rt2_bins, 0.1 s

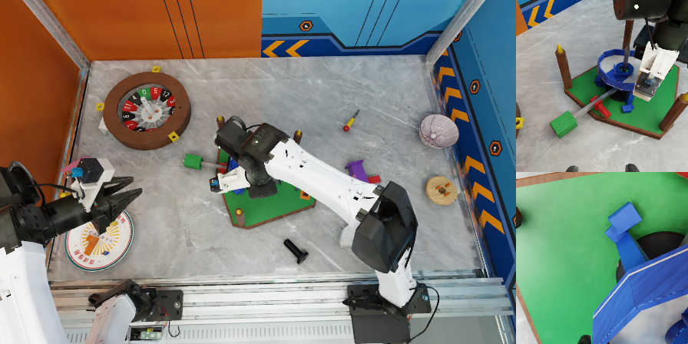R 278 11 101, 4 1 -100, 98 18 4, 4. L 226 260 271, 54 -71 -45, -79 -61 1, 27. Camera 33 21 837, 36 -1 -93, -3 -100 0

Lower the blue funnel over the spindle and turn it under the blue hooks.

0 128 128 128 128 128 128 255 128 128 128 128 128 128 183
